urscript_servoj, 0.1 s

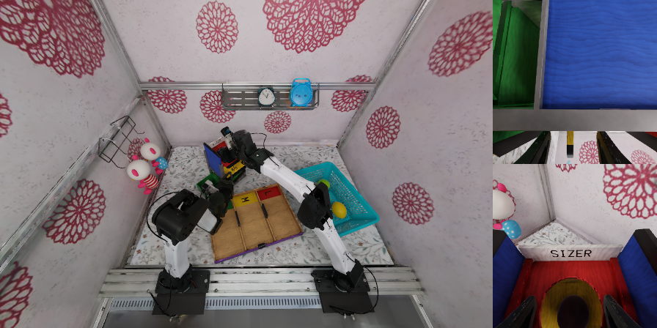R joints 42 140 136 -23 -2 1, 503 161 236, 65 62 -44, 69 -72 0, 69. L joints -29 113 28 84 -17 -91, 409 139 130, 98 -20 0, 0 -1 100, 50. Camera -61 61 800, 64 0 -77, -1 -100 0
servoj([0.7341, 2.4385, 2.3818, -0.4023, -0.0359, 0.0180]) # right
rq_move(63) # right
servoj([-0.5067, 1.9682, 0.4914, 1.4662, -0.3047, -1.5910]) # left
rq_move(117) # left

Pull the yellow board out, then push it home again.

rq_move(64) # right
servoj([-0.5046, 1.9737, 0.5013, 1.4577, -0.2998, -1.5949]) # left
